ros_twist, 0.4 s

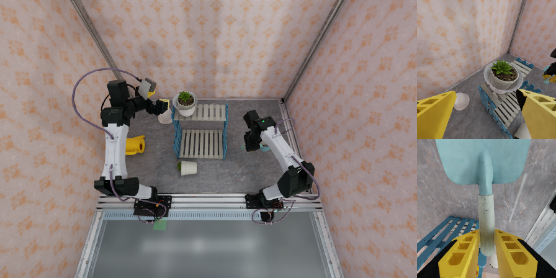R 257 -216 173, 11 4 -99, -99 -10 -11, 22. L 379 216 422, 70 -60 -38, -65 -76 2, 92. Camera -160 -4 985, 50 0 -87, 0 -100 -1

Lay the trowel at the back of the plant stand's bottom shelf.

right_twist: {linear: {x: -0.006, y: 0.099, z: 0.057}, angular: {x: 0.03, y: -0.23, z: 0.23}}
right_gripper: {position: 0.000}
left_twist: {linear: {x: 0.038, y: 0.063, z: -0.038}, angular: {x: 0.06, y: 0.15, z: 0.19}}
left_gripper: {position: 0.093}
